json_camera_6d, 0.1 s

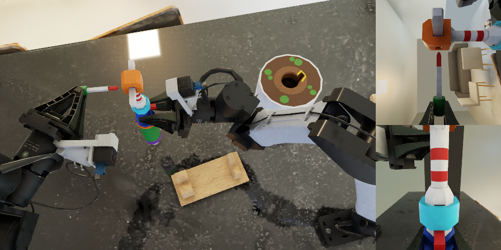R -90 -27 655, -99 4 -17, -10 -92 39, 30. L -185 -51 543, 43 -84 33, 4 38 92, 13. Camera 844, -8 -38 -92
{"right": {"position": [-0.090, -0.027, 0.655], "rotation": [0.138, -0.400, -0.906, -0.102, -0.916, 0.389], "gripper": 0.030}, "left": {"position": [-0.185, -0.051, 0.543], "rotation": [0.902, 0.382, -0.203, 0.045, 0.384, 0.922], "gripper": 0.013}}

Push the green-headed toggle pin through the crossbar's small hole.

{"right": {"position": [-0.090, -0.027, 0.655], "rotation": [0.138, -0.400, -0.906, -0.101, -0.916, 0.389], "gripper": 0.000}, "left": {"position": [-0.183, -0.054, 0.541], "rotation": [0.913, 0.360, -0.190, 0.039, 0.388, 0.921], "gripper": 0.000}}
